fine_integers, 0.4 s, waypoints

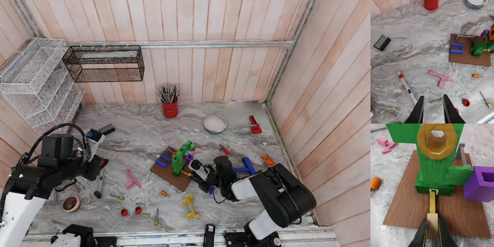R 260 -93 30, 40 76 -52, 89 -46 1, 14. L 230 231 241, 60 -31 -74, -46 -89 0, 24. Camera -115 -55 858, 63 -1 -77, -3 -100 -1
26014,-9271,2950,-20249,-12305,-11481,1380,23026,23133,24110,26965,-6629,10434,2410

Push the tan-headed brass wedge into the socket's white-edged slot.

27380,-9194,4219,-20322,-11933,-12400,0,23028,23132,24122,26965,-6630,10434,2368
